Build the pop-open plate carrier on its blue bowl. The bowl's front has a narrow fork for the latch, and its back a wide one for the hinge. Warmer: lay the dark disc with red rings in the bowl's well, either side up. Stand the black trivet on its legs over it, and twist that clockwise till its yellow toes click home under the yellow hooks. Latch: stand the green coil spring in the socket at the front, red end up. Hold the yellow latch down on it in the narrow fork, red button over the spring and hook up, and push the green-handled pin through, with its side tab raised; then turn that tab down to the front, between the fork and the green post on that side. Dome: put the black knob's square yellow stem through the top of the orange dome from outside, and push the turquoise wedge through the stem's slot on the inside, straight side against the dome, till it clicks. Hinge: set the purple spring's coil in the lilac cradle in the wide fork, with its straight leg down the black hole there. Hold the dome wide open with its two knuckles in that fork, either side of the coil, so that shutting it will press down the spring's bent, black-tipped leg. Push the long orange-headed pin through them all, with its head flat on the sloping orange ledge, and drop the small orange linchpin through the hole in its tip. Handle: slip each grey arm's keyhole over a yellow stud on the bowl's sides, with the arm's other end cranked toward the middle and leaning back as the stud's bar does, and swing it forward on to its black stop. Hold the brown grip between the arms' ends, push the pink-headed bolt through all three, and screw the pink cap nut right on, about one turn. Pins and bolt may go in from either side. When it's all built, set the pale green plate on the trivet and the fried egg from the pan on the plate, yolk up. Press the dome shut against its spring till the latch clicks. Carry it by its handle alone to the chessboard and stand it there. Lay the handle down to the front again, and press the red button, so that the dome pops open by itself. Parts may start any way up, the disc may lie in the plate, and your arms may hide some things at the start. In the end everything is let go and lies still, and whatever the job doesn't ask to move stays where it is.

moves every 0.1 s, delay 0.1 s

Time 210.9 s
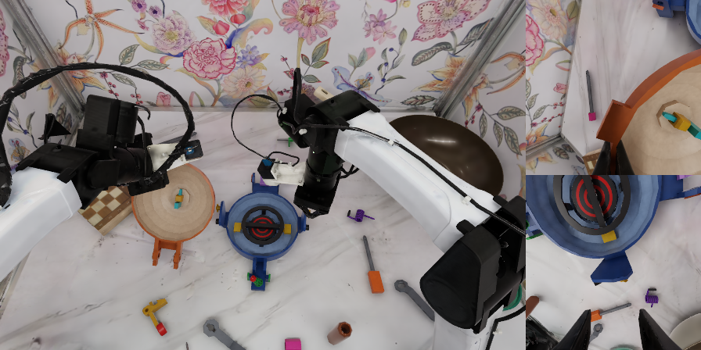C555 R527640331503600499534500594045 L452628348515575565528559425005

R533513513495499491500 L506459506515503493496
R535515511494499490500 L506457508516503494496
R535515511494499490500 L506456509518503494496
R539519515493500488500 L506452512520503493496
